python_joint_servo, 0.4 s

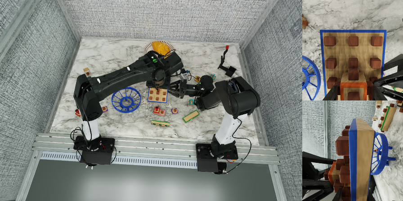R joints 19 107 29 80 -68 85, 272 -45 154, 5 100 0, 12 -1 -99, 27. L joints -55 105 101 -69 -17 -50, 269 -2 193, 39 -5 -92, -6 -100 3, 44. Camera -173 11 865, 46 3 -89, 6 -100 0
right.servo_j([0.323, 1.863, 0.498, 1.396, -1.191, 1.476])
right.gripper.move(0.027)
left.servo_j([-0.963, 1.840, 1.764, -1.212, -0.291, -0.876])
left.gripper.move(0.044)

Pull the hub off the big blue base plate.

right.servo_j([0.324, 1.864, 0.496, 1.409, -1.187, 1.475])
right.gripper.move(0.000)
left.servo_j([-0.969, 1.824, 1.738, -1.206, -0.290, -0.885])
